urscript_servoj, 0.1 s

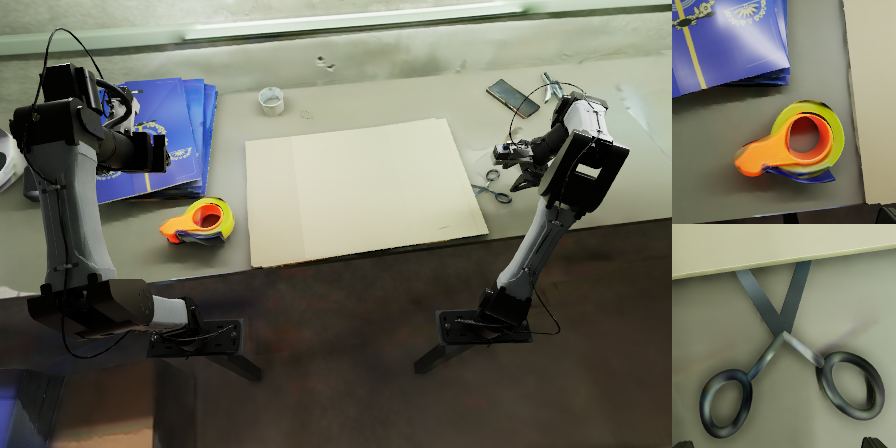R joints -28 132 111 -80 -17 -119, 379 -472 54, -3 35 -94, 100 0 -3, 75. L joints 12 78 98 -84 6 11, 276 374 303, 44 0 -90, 0 -100 1, 92. Camera -189 24 902, 46 -2 -89, -4 -100 0
servoj([-0.4820, 2.3072, 1.9334, -1.3951, -0.3033, -2.0734]) # right
rq_move(48) # right
servoj([0.2129, 1.3591, 1.7089, -1.4709, 0.0969, 0.1868]) # left
rq_move(0) # left

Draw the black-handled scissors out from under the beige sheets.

servoj([-0.4660, 2.2864, 1.8690, -1.3429, -0.3020, -2.0747]) # right
rq_move(50) # right
